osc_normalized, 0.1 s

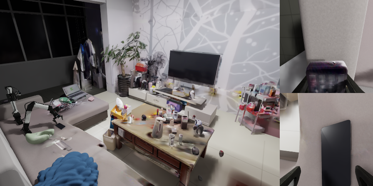R 387 -404 82, 16 -47 -87, -99 -10 -13, 93. L 96 596 268, 16 23 -96, 1 -97 -23, 53. Camera -313 -2601 1367, 71 59 -39, 64 -77 0

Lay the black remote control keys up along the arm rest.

[-0.002, 0.000, -0.024, 0.005, 0.007, -0.002, -1.00, 0.003, 0.008, -0.018, -0.018, 0.000, 0.000, 0.75]
